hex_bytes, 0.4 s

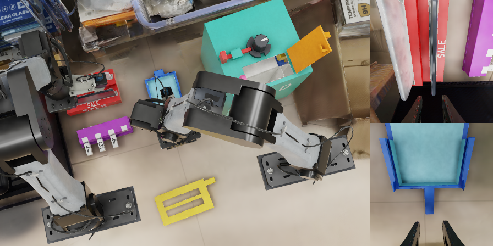R -16 1106 155, 2 100 -1, 96 -2 29, 31. L -296 1046 247, 0 100 2, 25 2 -97, 27. Camera 1157, 0 99 17, 100 0 0

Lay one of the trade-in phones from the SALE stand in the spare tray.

7F380B8CF7F88017FFACC800811807800800800B71
